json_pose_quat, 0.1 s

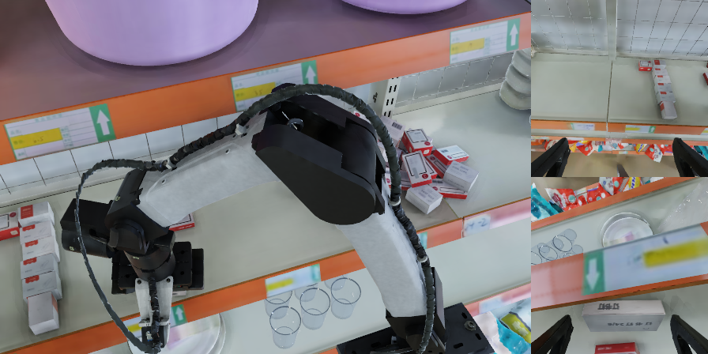R 220 9 24, 23 -5 -97, 26 97 1, 90. L 109 354 239, 85 0 -53, 2 -100 4, 93. Camera -244 3 737, 64 -22 -73, -33 -94 0
{"right": {"position": [0.220, 0.009, 0.024], "rotation": [0.117, 0.131, 0.984, -0.012], "gripper": 0.090}, "left": {"position": [0.109, 0.354, 0.239], "rotation": [0.012, 0.874, 0.020, 0.486], "gripper": 0.093}}

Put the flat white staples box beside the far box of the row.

{"right": {"position": [0.219, 0.012, 0.017], "rotation": [0.109, 0.124, 0.986, -0.011]}}
